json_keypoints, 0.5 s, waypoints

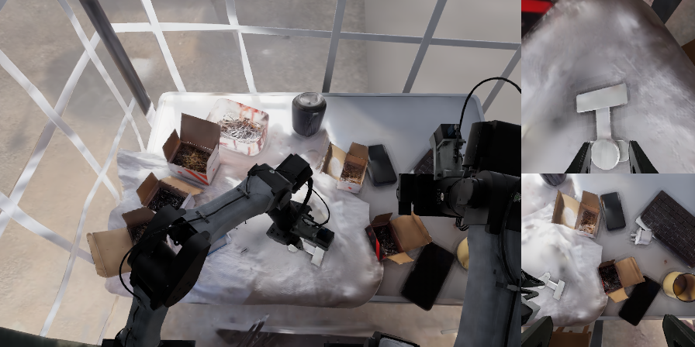R 272 -301 303, 45 -2 -89, -2 -100 1, 92. L 258 -100 59, -28 -44 -85, -84 55 -1, 33. Camera -6 -19 903, 47 2 -88, 2 -100 -2
{"right": {"points": [217.6, -299.4, 409.6, 273.1, -245.4, 302.2, 270.4, -357.6, 303.0]}, "left": {"points": [291.3, -46.8, 161.2, 235.4, -85.3, 58.7, 279.8, -114.4, 59.2]}}

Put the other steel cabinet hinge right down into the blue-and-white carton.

{"right": {"points": [217.4, -299.4, 409.6, 273.1, -245.4, 302.2, 270.4, -357.6, 303.1]}, "left": {"points": [299.6, -51.7, 119.5, 234.6, -102.9, 28.5, 280.5, -130.8, 27.3]}}
